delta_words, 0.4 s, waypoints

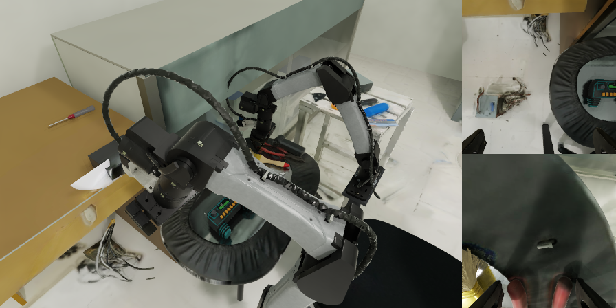R 123 776 913, -3 100 1, 50 0 87, 65. L -146 474 358, -40 87 28, 59 2 80, 93. Camera 795, 0 67 74, 100 0 0

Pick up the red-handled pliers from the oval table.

R right 2 down 4 near 2 tipright 1 close 55 L right 0
